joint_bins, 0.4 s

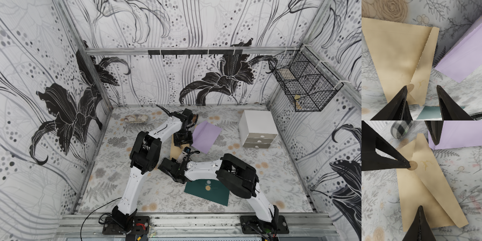R joints 64 126 80 -19 39 84, 297 79 16, 71 3 -70, -33 -87 -37, 0. L joints -31 134 114 -65 10 -34, 392 40 44, 0 -16 -99, 5 -99 16, 55. Camera -131 52 892, 64 1 -77, 0 -100 -2

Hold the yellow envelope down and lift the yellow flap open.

129 141 152 115 128 130 0 139 119 115 135 146 150 250
